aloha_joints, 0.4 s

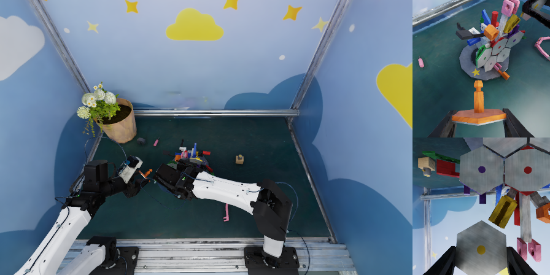R joints 64 104 83 -47 61 -113, 304 -15 214, 87 -21 -45, 25 97 4, 54. L joints -4 49 34 -27 32 24, 254 197 184, 60 -58 -55, -69 -72 0, 53. Camera -122 -54 889, 63 0 -77, 0 -100 0
[-0.071, 0.856, 0.600, -0.465, 0.559, 0.427, 0.57, 1.122, 1.808, 1.454, -0.817, 1.060, -1.978, 0.57]

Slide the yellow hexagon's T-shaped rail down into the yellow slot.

[-0.071, 0.856, 0.600, -0.465, 0.559, 0.427, 0.13, 1.117, 1.825, 1.435, -0.746, 1.061, -2.011, 0.14]
